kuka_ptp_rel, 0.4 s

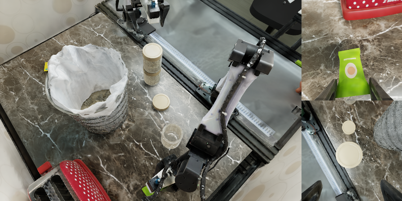R joints 69 89 108 -88 3 5, 121 -15 302, 17 32 -93, 89 -46 1, 93. L joints 19 100 60 -15 19 24, 418 388 86, 62 -13 -78, -20 -98 1, 53. Camera 479 406 792, -30 -34 -89, -75 66 0

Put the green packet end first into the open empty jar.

R: GRIP(94.2)
L: PTP_REL {A1 -5.37, A2 -5.93, A3 10.48, A4 -26.02, A5 -8.32, A6 -4.75}
L: GRIP(48.0)
